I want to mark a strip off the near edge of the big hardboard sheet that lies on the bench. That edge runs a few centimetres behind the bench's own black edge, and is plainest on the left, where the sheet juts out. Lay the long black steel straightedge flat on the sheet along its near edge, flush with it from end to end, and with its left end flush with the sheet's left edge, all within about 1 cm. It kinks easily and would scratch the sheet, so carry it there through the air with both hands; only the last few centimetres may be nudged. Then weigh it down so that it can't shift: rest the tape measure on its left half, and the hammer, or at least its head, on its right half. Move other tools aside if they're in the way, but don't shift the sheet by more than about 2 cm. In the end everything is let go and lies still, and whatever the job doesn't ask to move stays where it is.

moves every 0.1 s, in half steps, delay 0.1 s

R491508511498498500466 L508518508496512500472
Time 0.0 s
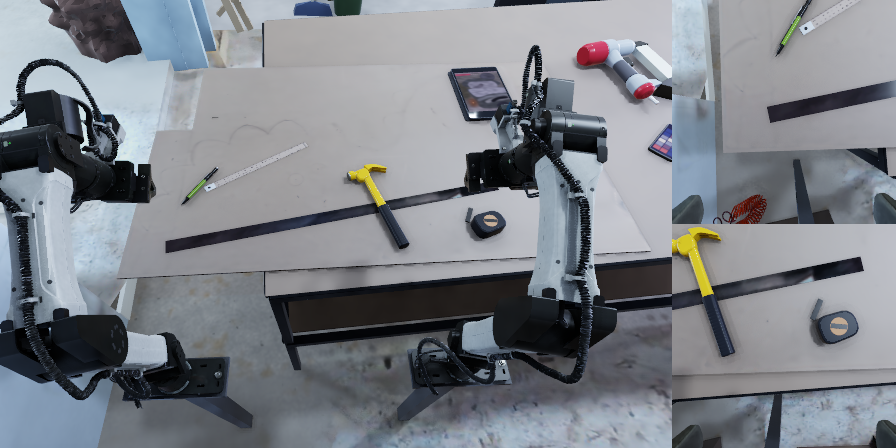C557 R575647370498590543600500505094 L404646362497589545600502503094

R479518519494496500466 L517534515492524500472
R466530534490494501482 L525552525486538501484
R454540546488494499500 L534560532486548499500
R451546555488494499500 L538560534488552499500
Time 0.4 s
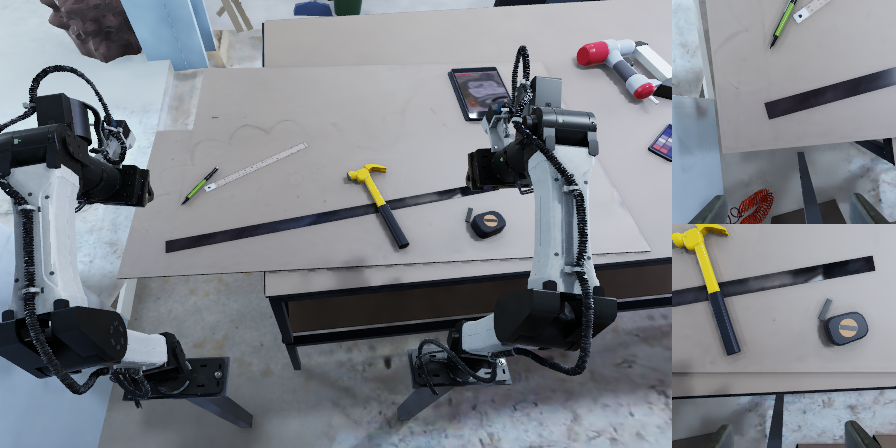C557 R572650372496592540600501509061 L405652363499592539600503493067

R451548559488496497500 L540554530490552499500
R462538548492498496500 L535538526494542498500
R461536550492498496500 L535538524494542498500
R459534552492498496500 L535544524492544498500
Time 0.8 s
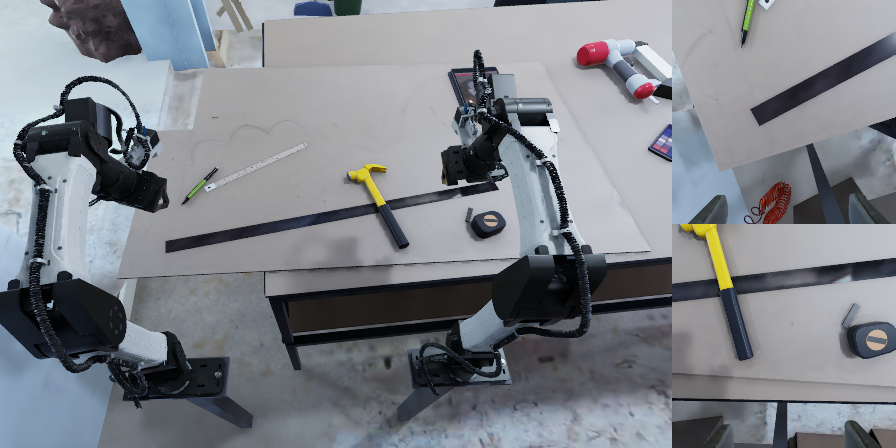C557 R563658380494595531599501514061 L408661367505595532596504473067

R462528548494498496500 L533542520492538496500
R459530552494496496500 L533546520490540497500
R457530552494496496500 L535548520490542499500
R460522548496496496500 L533542516490538499500
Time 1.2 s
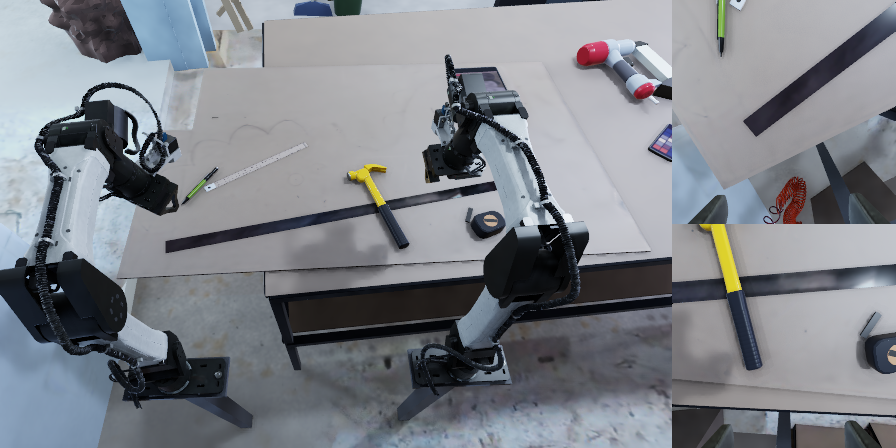C557 R557665386494597525598501518061 L411667371509596525590503456067

R456530548494496496500 L535546516490540499500
R456536548492494496500 L533548514490542501500
R460530544494496496500 L529544511490538499500
R458538544490494495500 L529550513488538501500
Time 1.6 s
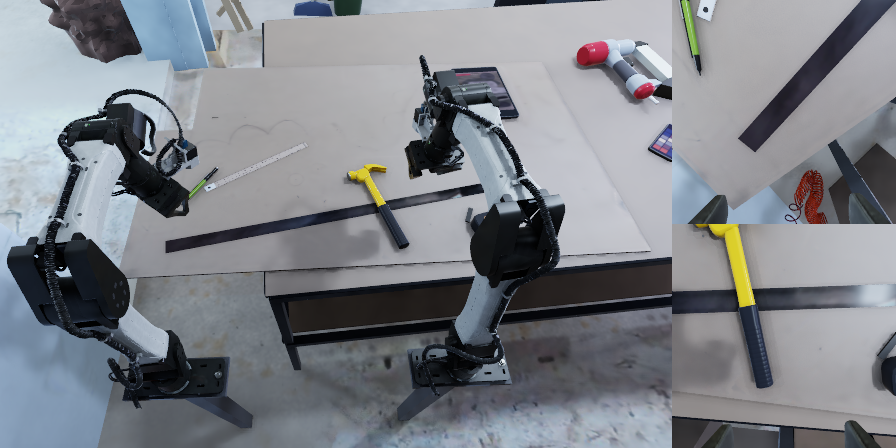C557 R549671394494598520598501522061 L415674374511598519580503441067

R456540544490494495500 L527552513488540503500
R462534538490494495500 L526548509488536503500
R462544530486494495500 L524552507488538505500
R462550530484494493500 L520554507488540509500
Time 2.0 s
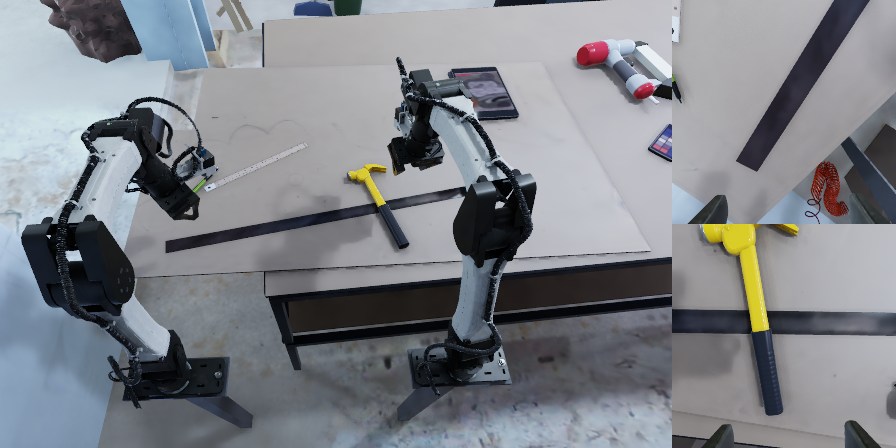C557 R542677402494599516596501526061 L418681377512599513569501428067

R465544524486494493500 L518548505488536509500
R465554520482494493500 L516554505488538509500
R467556514480494491500 L514556505488538509500
R473550513481494491500 L512552501488536509500
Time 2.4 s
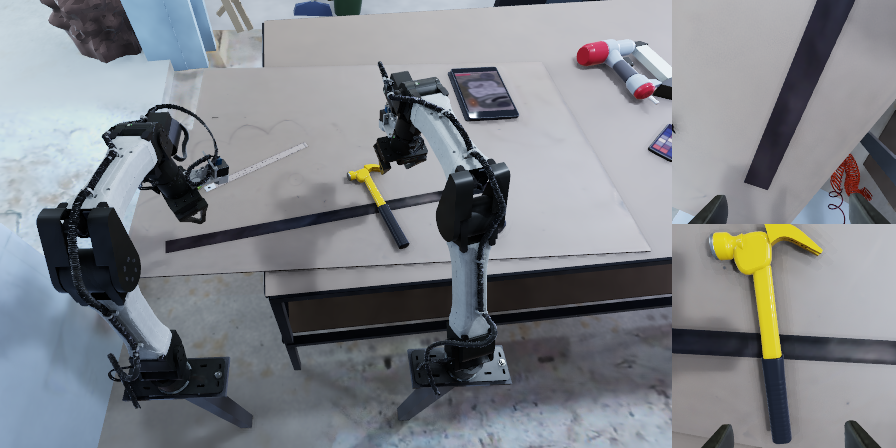C557 R536685409495599512595501530061 L421688379509599508556502417067

R476552505481494491500 L514554499489536511500
R484548495483494491500 L512550497491534511500
R490540493486494493500 L510546495490532509500
R491534490488496493500 L508542496490528509500
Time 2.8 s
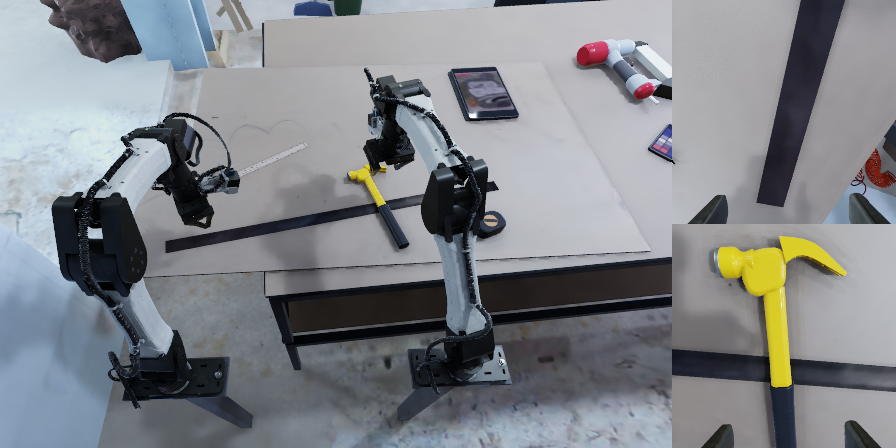C557 R531692413496600508595501532061 L423695381505600505542502409067

R493528490488496493500 L504536494490524507500
R495526488488496493500 L503534490490520507500
R499526486488496493500 L503532488490518507500
R501526484488496493500 L503530486488518505500
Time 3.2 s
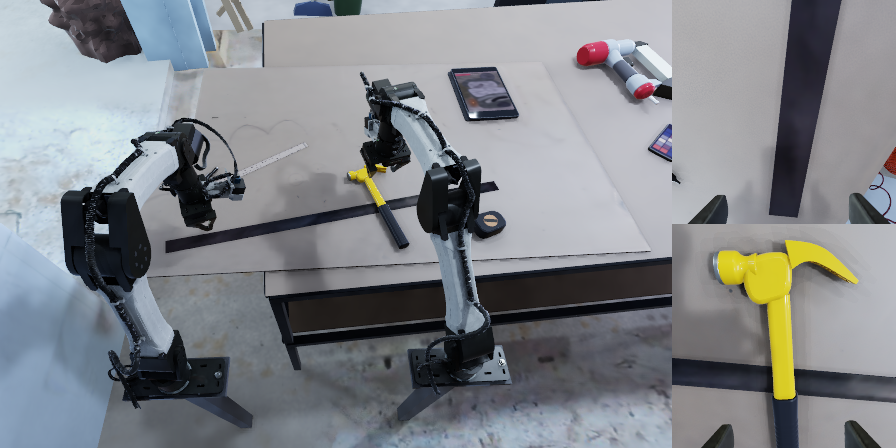C557 R530695415496600507594501533061 L423699382503600504533503406067

R501524484488496493500 L505530488488518505500
R501526484488494493500 L503530486488516505500
R501524484488494493500 L503526484490514505500
R501518484490494493500 L503520482490510503500
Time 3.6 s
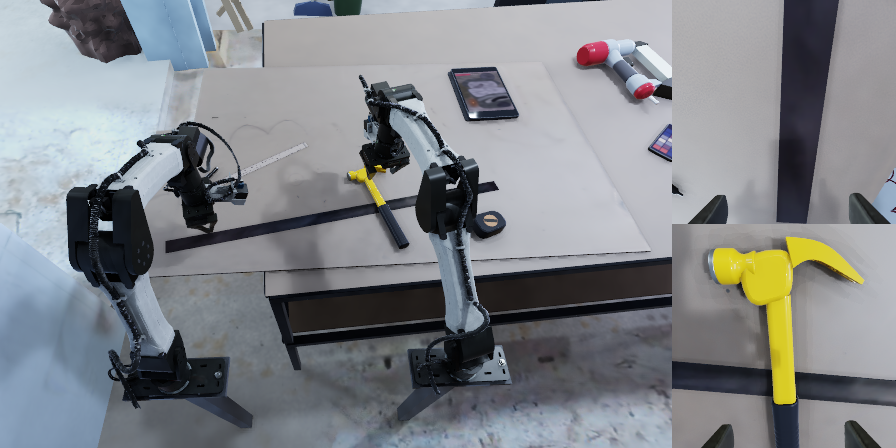C557 R530698415497600505594501533061 L423702383500600503526503404067

R501514484490494495500 L503516484490508503500
R501510484492496494500 L503512484490506501500
R501510484492496494500 L503512484490504501500
R501510484492496494500 L505512482490504501500
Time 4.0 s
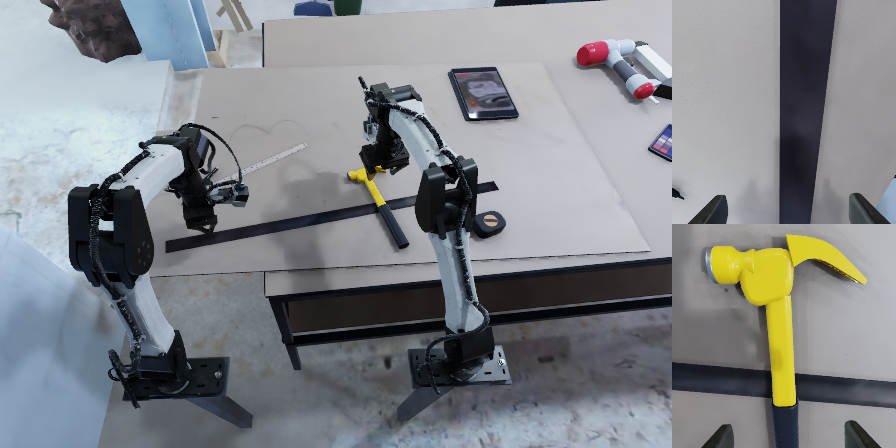C557 R530698415497600504594501534061 L423703383500600503524503403067

R501510484492496494500 L505510482490504501500
R501508488492496494500 L503506484492502500500
R502504492494498496500 L499504486492502500500
R504500496 L497502486494500500500
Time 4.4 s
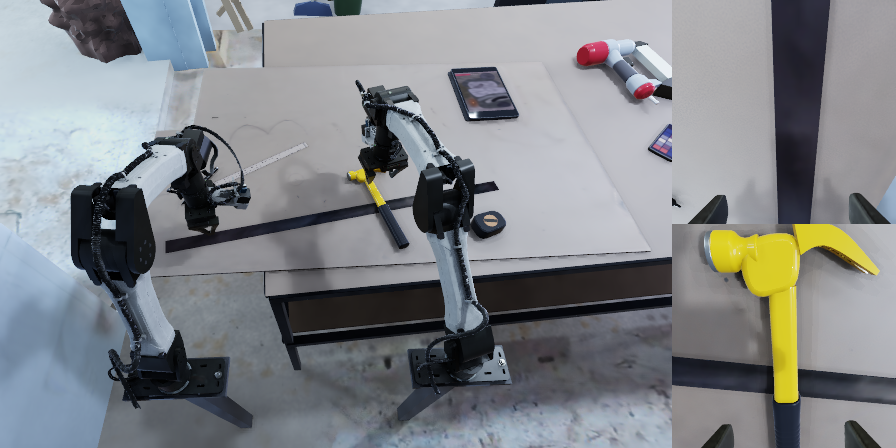C557 R530700413499600501594500535061 L424704382500600501522501403067

R504498496 L497502488494500500500
L498500492
L498498494
hold
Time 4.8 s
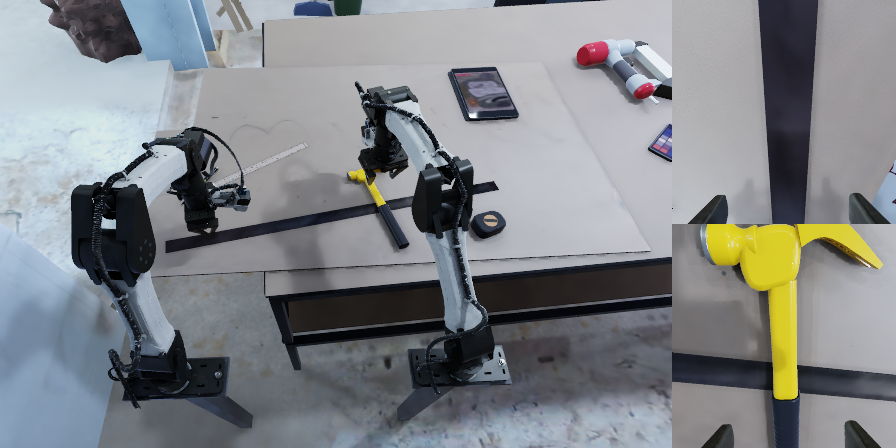C557 R530700412500600499593500536061 L424705380499600499522499402067

hold
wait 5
R500518498
R500536494
R500562492
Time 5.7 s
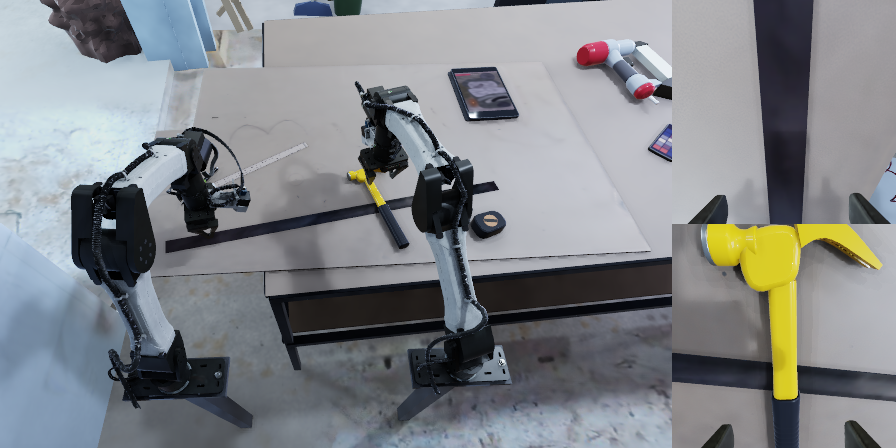C557 R530700412500600500593500536061 L424705380499600498522498402067

R498562498504502502500
R493542514514502505500
R489524525518502507500
R487510527520502507500
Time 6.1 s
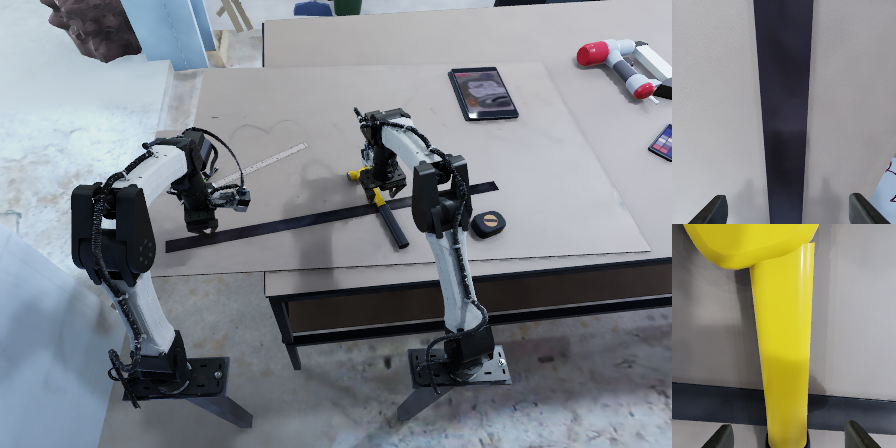C557 R532716408503600491593501536061 L424705380499600498522498402067

R489500525518502507500
R491490519516502505500
R493484514512502505500
R493484512512502505492
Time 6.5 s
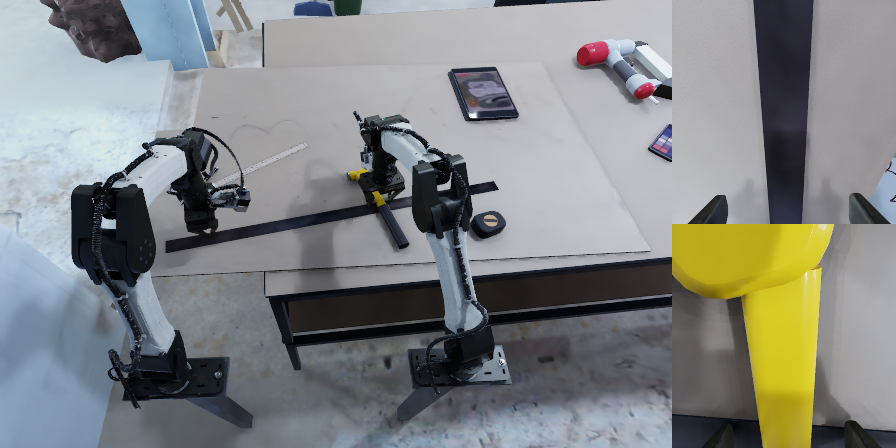C557 R531719409502600493593500536061 L424705380499600498522498402067

R493484512512502503492
R493484510510502503484
R494484508510502503484
R494484506508502504484
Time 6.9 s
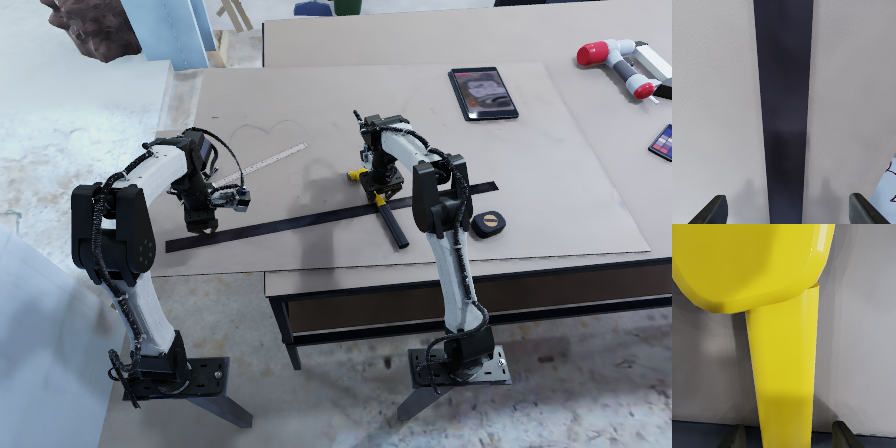C557 R531719410501600496593500536044 L424705380499600498522498402067

R496484504506500502484
R496486506504500502484
R498488502502500500484
R498490502502502500486
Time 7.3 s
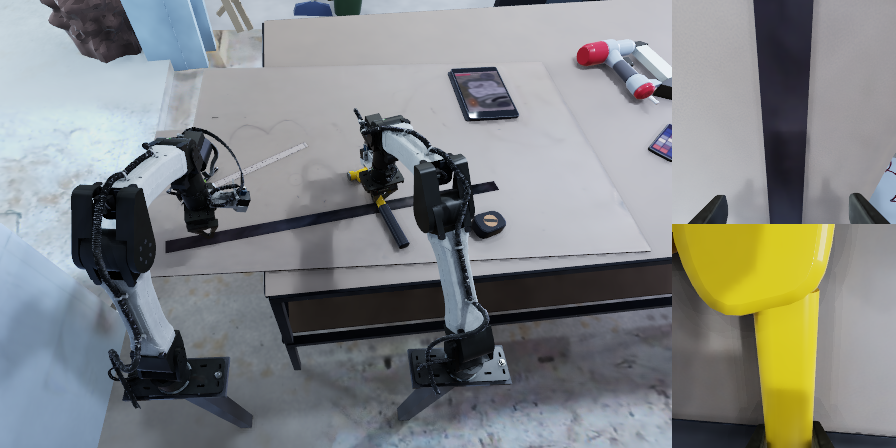C557 R530719411500600498593500536023 L424705380499600498522498402067

R498492502502502500492
R498492502502500500492
R500474502502500500492
R500456500
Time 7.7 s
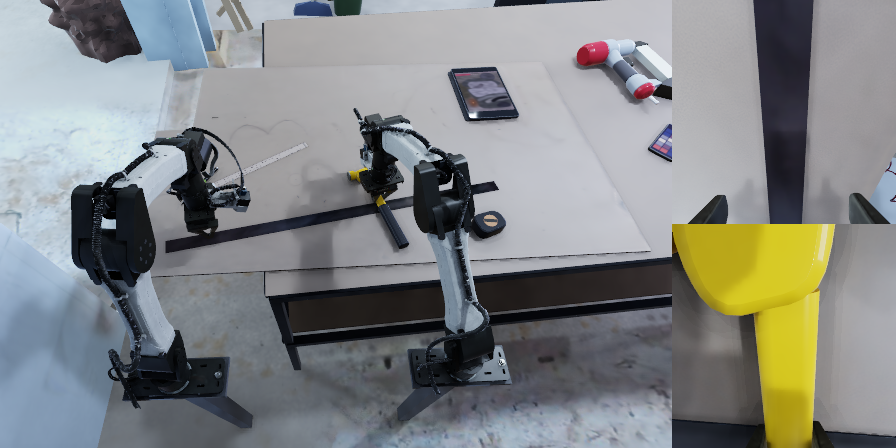C557 R530719411500600498594500535023 L424705380499600498522498402067

R500424500
R500394500
R498404502
R502436494
R507470482494500498490
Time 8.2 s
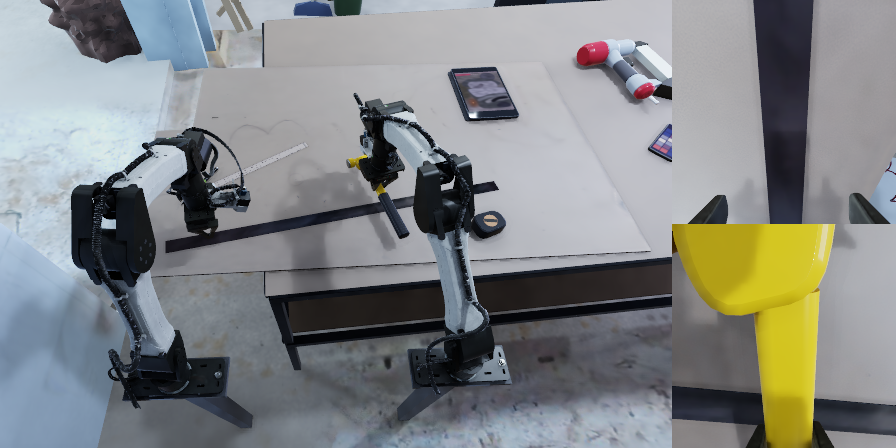C557 R529708414499600502594500535023 L424705380499600498522498402067

R507482478492500498490
R505482486
R503482490
R502482494
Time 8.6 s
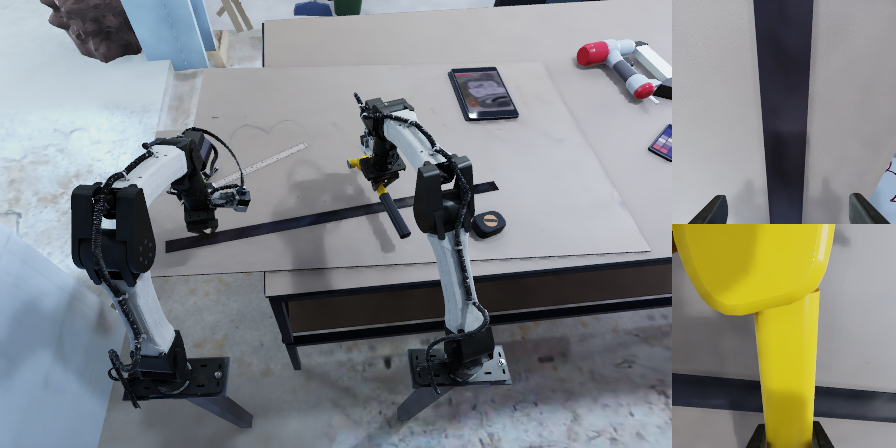C557 R530707412500600499594500535023 L424705380499600498522498402067

R500482498
R498484502
R498486504
R498490504
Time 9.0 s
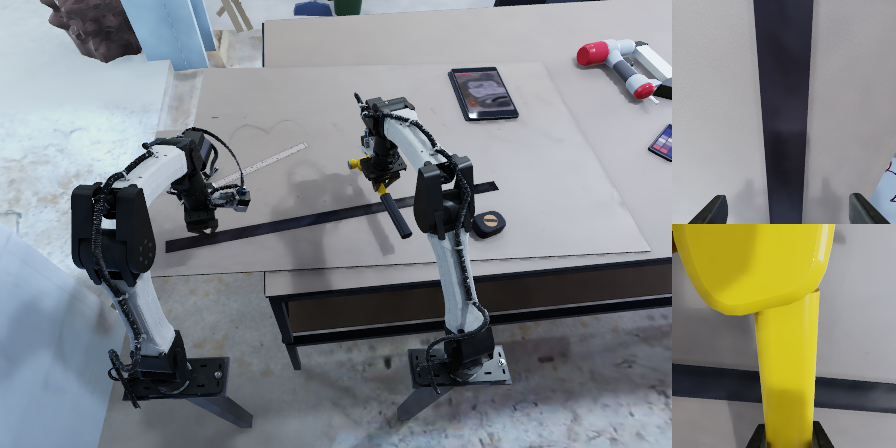C557 R530706411501600498594500535023 L424705380499600498522498402067

R498494502
hold
hold
hold
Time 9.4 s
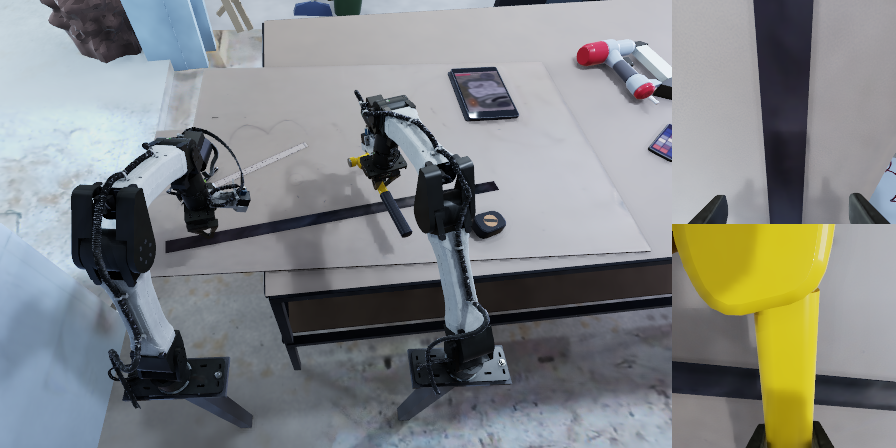C557 R530705411500600499594500535023 L424705380499600498522498402067

R500504500
R500504500
R502504500
R502504500
R502504500
R502504500
R500506508500484500490
R499506514500468500490
R497508522500454500490
R495512526498446498490
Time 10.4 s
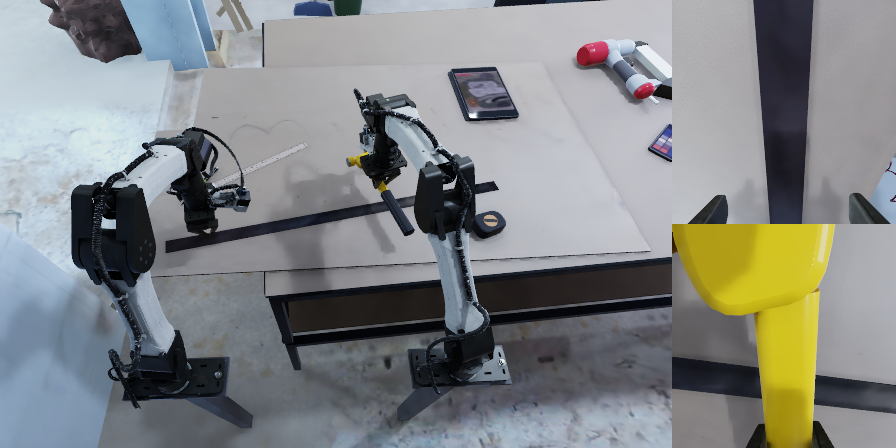C557 R530703412500600501591500541023 L424705380499600498522498402067

R497532524494442496490
R501558516490442493490
R504570508485440491490
R502566508490440493490
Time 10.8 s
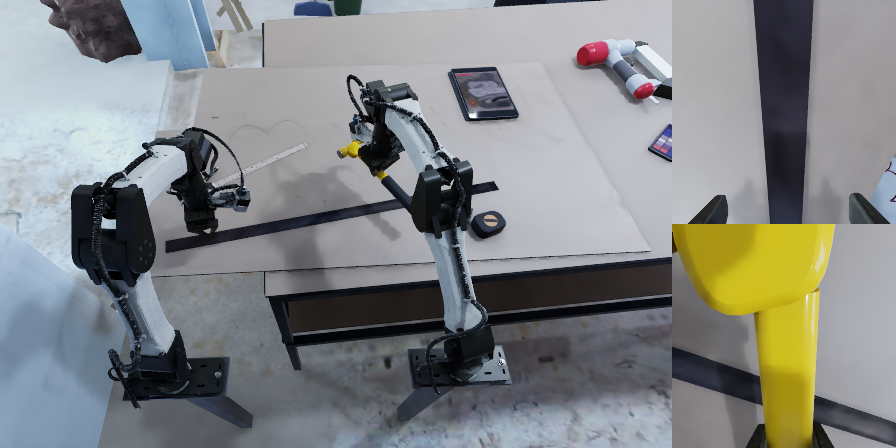C557 R528698417498600507578497563023 L424705380499600498522498402067

R501558518494440494490
R499554522498440494490
R499556528500440496490
R501562526498440494490
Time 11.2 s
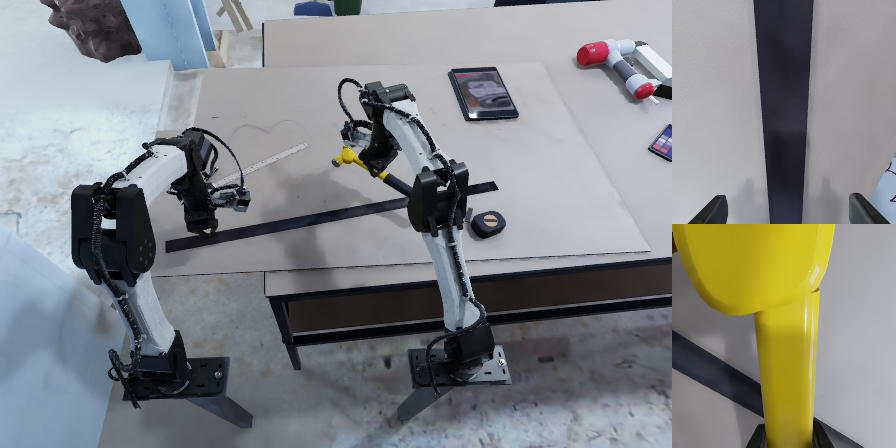C557 R528700419498600507558496582023 L424705380499600498522498402067

R501562528500440494490
R500564532502442494490
R502564530500442494490
R502566534502442494490
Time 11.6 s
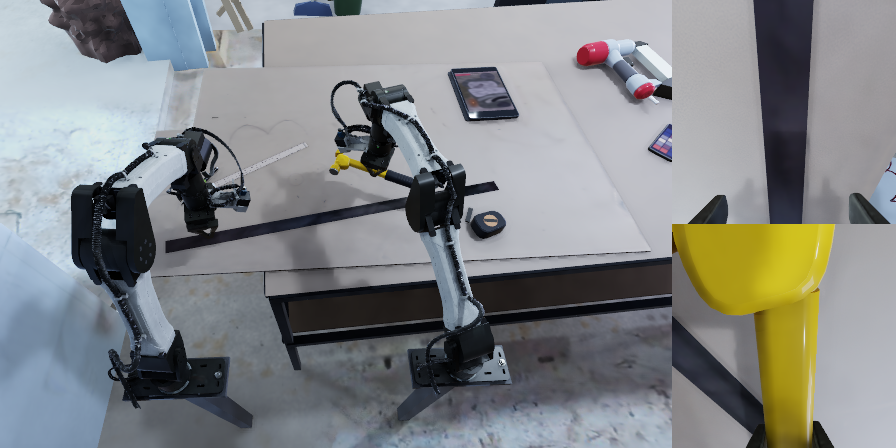C557 R527701421498600508533493594023 L424705380499600498522498402067

R504570532502442494490
R505572524500442492490
R505576522498442492490
R505578522500440492490
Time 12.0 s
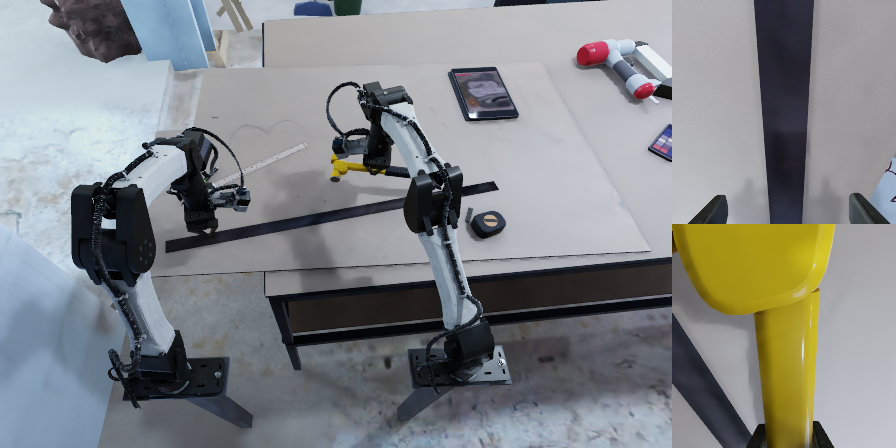C557 R526703423497599510507490599023 L424704380499600498522498402067

R505590520496450492490
R505596520494458492490
R505588518494472494490
R505586518494482496490
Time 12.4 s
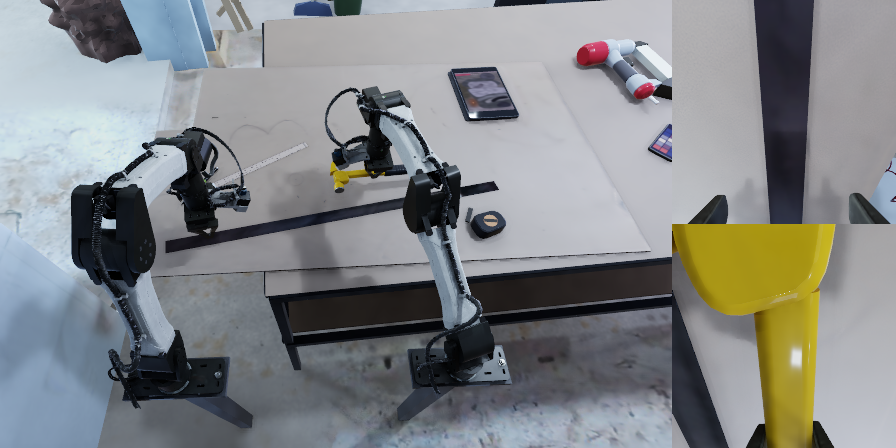C557 R526708424498600509484491598023 L424704380499600498522498402067

R507572516496490496490
R505562516498494498490
R507558516498496498522
R507558512496498498522
